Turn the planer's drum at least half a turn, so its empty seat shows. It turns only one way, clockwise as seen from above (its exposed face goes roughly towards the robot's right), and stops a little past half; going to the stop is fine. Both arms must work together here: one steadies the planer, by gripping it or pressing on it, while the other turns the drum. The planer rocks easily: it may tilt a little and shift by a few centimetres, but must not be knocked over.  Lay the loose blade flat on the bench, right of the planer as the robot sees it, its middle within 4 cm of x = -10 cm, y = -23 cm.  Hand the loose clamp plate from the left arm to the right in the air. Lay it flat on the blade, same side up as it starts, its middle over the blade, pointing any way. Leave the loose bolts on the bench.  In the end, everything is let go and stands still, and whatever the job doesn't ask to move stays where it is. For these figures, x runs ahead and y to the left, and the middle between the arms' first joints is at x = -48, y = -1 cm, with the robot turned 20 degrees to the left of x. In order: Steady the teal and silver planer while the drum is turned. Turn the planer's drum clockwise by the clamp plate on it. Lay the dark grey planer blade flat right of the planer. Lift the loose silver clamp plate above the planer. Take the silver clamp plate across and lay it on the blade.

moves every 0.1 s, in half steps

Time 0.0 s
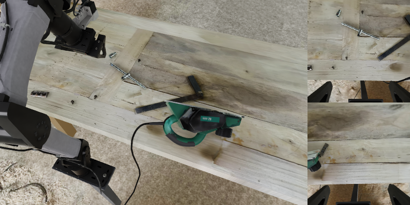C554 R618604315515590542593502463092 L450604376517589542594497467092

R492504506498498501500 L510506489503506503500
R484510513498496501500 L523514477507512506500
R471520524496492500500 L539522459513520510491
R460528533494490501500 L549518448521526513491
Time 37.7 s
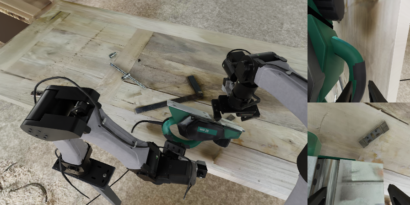C554 R564650340502600498600498502092 L524668323546561565480578441027

R479488553519508503500 L493510505
R479498553522508506500 L493510505
R479504553522506506500 L493510505
R479510553523506507500 L493510503
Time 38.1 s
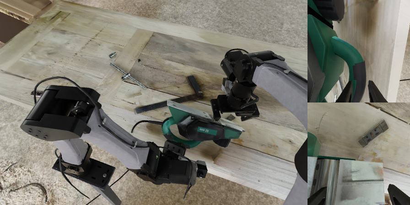C554 R564650340504600497600496501092 L524668323546561565480578441027

R479512553523504507500 L493510503
R477514552523504507500 L493510503
R474516551522504510500 L493510503
R471516550523504512500 L493510503
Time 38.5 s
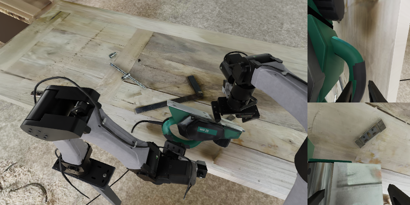C554 R566652340507600497600493501092 L524668323546561565480578441027

R467514549523504514500 L493510505
R463508551522504516500 L493510505
R464506553522504516500 L493510503
R463506551522504516500 L493510503
R463506551522504516500 L493510505
R463506551522504516500 L493510503
R463506551522504516500 L493510503
R463506551522504516500 L493510503
R463506551522504516500 L493510503
R463506551522504516500 L493510503
R463506551522504516500 L493510505
R463506551522504516500 L493510503
R463506551522504516500 L493510503
R463506551522504516500 L493510503
R500500500500500500500 L493510503
L493510503
L493510505
L493510503
L493510503
L493510503
L493510505
L493510505
L493510503
R495500518508500503500 L493510503
R491500534515500504500 L493510505
R490500533515500504500 L493510505
R492500532515500504500 L493510503
R492500532515500504500 L493510503
R492500532515500504500 L493510505
R492500532515500504500 L493510503
R492500532515500504500 L493510505
R492500532515500504500 L493510505
R492500532515500504500 L493510505
R494490527517502508500 L493510503
R497480523520502511500 L493510503
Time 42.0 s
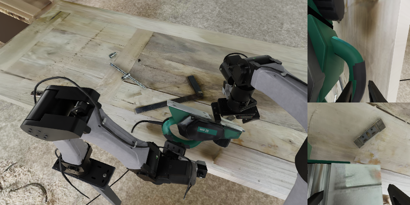C554 R566653340508600498600492500092 L524668323546561564480578441027

R498472520522502515500 L493510503
R500462520521504519500 L493510505
R500452530520502515500 L493510503
R498442540519502514500 L493510503
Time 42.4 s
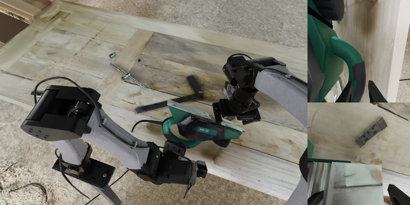C554 R566653339504600498600496499092 L525668323546561564480578441027

R499442544522500510500 L491508504
R500446546524502509500 L492508506
R502458556527504506500 L492508506
R502460560529504507500 L491508504
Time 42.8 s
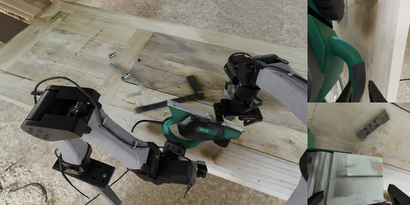C554 R565651336502600494600498500092 L525668323546561564480578441027

R501460563531504506500 L493508503
R503462566533504505500 L492508506
R503462566533504505500 L491508504
R503462566533504505500 L491508504
R503462566533504505500 L492508506
R503462566533504505500 L492508506
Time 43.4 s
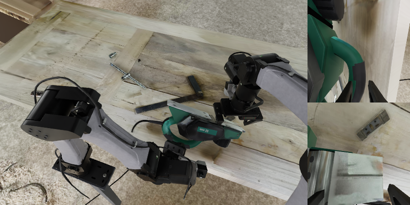C554 R565650337502600495600498501092 L525668323546561564480578441027

R501466563531504506500 L493508503
R502474554526504504500 L492508506
R502482545523502503500 L492508506
R498484540521502504500 L491508504
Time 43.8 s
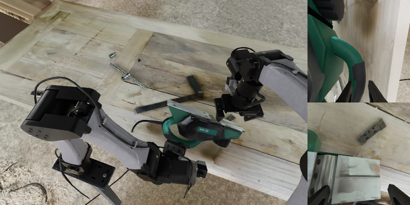C554 R565648339501600498600499500092 L525668323546561564480578441027

R499486538520502502500 L492508506
R499486538520502502500 L492508506
R499486538520502502500 L491508504
R499486538520502502500 L491508504
R499486538520502502500 L492508506
R500486535519502503500 L492508506
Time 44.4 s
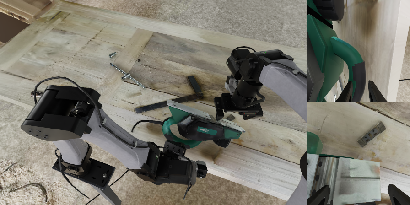C554 R565647341500600501600500500092 L525668323546561564480578441027

R501488528516502502500 L493508503
R502490521512502502500 L491508504
R500494515509502500500 L492508506
R501494513506500499500 L492508506
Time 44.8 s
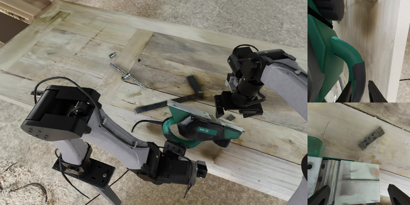C554 R565647342500600504600500500092 L525668323546561564480578441027

R500496511 L492508506
R502496510 L493508503
R502496510 L491508504
R502496510 L492508506
R502496510 L492508506
R502496510 L491508504
R501496508 L493508503
R501496508 L492508506
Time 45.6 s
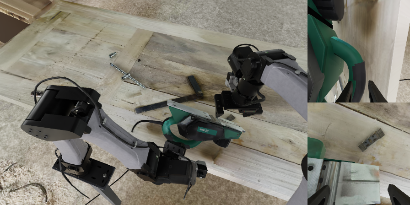C554 R565647343499600505600501500092 L525668323546561564480578441027

R502496504 L491508504
R502496504 L493508503
R502496504 L492508506
R502496504 L491508504
R501498502 L493508503
R503498501 L492508506
L492508506
R485502511 L493512503
R471506519 L491514504
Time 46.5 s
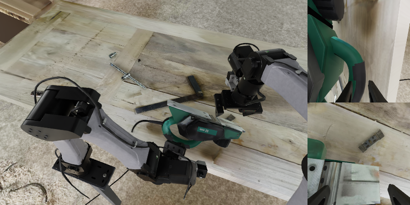C554 R565645344499600507600501500092 L525668323546561564480578441027

R468508523 L491514504
R473530512 L491514504
R482552504490504498500 L491514504
R487562499488506498500 L491514504
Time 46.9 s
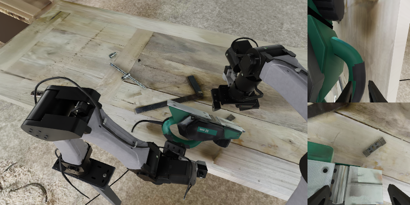C554 R562643347498599512600502501092 L525668323547561564480578441027

R489566496488506497500 L492514506
R490564491486504497500 L492514506
R491564489486504497500 L489514505
R490564487486504497500 L489514505
